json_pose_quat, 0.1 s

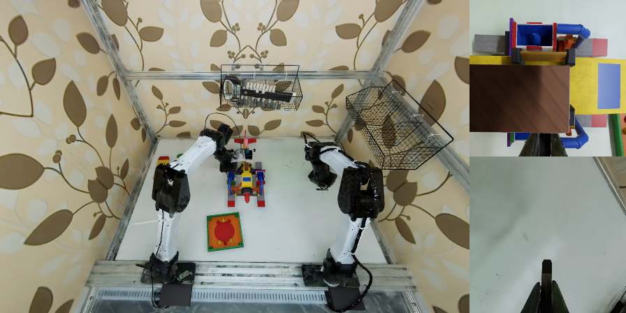R 340 -359 89, -12 -41 -90, -70 -61 38, 9. L 392 51 150, 0 -44 -90, -100 -4 1, 9. Camera -124 31 871, 64 3 -77, 2 -100 -2
{"right": {"position": [0.340, -0.359, 0.089], "rotation": [0.220, 0.897, -0.381, 0.026], "gripper": 0.009}, "left": {"position": [0.392, 0.051, 0.150], "rotation": [0.160, 0.703, -0.676, 0.156], "gripper": 0.009}}

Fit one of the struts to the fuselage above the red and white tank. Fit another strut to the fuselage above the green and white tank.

{"right": {"position": [0.356, -0.340, 0.114], "rotation": [0.188, 0.943, -0.273, 0.020], "gripper": 0.000}, "left": {"position": [0.393, 0.045, 0.145], "rotation": [0.161, 0.697, -0.681, 0.156], "gripper": 0.000}}
